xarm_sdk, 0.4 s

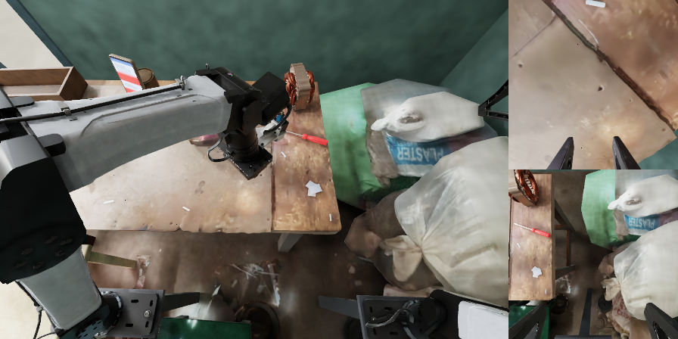R 276 -353 303, 47 0 -88, -1 -100 -1, 95. L 302 30 64, 6 -6 -100, -72 -69 0, 38. Camera 53 6 543, 46 2 -89, 2 -100 -1
right.set_servo_cartesian([275.8, -352.5, 302.9, -179.7, -28.0, -0.5])
right.set_gripper_position(849)
left.set_servo_cartesian([301.8, 29.9, 64.3, 179.9, -4.9, -46.4])
left.set_gripper_position(341)

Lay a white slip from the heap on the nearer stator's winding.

right.set_servo_cartesian([275.7, -352.5, 303.0, -179.7, -28.0, -0.5])
right.set_gripper_position(850)
left.set_servo_cartesian([293.3, -30.8, 59.4, 179.0, -7.1, -53.7])
left.set_gripper_position(352)
